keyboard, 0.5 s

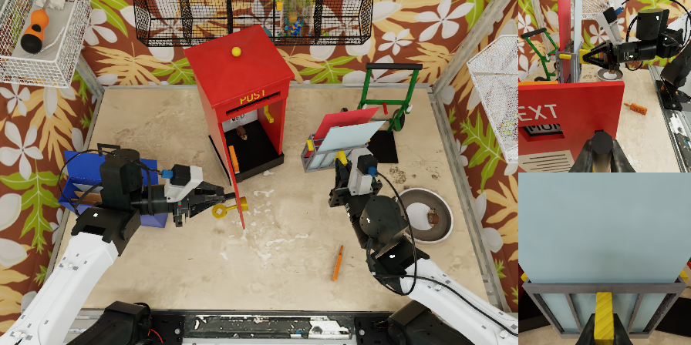R 174 633 342, -20 11 97, 98 6 20, 12. L -92 597 252, 96 21 16, 17 0 -99, 17. Camera 855, -1 89 45, 100 2 0

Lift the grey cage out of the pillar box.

R> d59 r7 s8 e6 x12 L> x6
